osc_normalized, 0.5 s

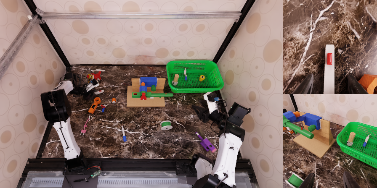R 273 -305 235, 77 53 -36, 56 -83 -2, 43. L 478 313 14, 29 -60 -74, -90 -44 0, 52. Camera -89 -15 912, 53 0 -85, 0 -100 0

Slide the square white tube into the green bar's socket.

[0.000, 0.000, 0.000, 0.000, 0.000, 0.000, 0.03, 0.000, -0.002, -0.006, 0.000, 0.000, 0.000, -0.14]
